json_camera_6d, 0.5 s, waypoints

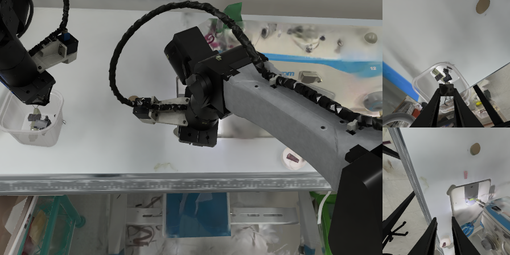R 1 5 675, -18 30 94, 11 -94 32, 28. L -298 -61 679, -4 38 92, 75 62 -23, 25. Camera 691, 9 -51 -86
{"right": {"position": [0.001, 0.005, 0.675], "rotation": [-0.978, -0.161, -0.132, 0.111, -0.940, 0.322], "gripper": 0.028}, "left": {"position": [-0.298, -0.061, 0.679], "rotation": [0.662, -0.680, 0.314, 0.748, 0.624, -0.225], "gripper": 0.025}}

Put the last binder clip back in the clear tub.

{"right": {"position": [-0.040, -0.040, 0.717], "rotation": [-1.000, -0.012, -0.002, 0.011, -0.966, 0.259], "gripper": 0.029}, "left": {"position": [-0.324, -0.019, 0.731], "rotation": [0.611, -0.697, 0.376, 0.791, 0.550, -0.267], "gripper": 0.014}}
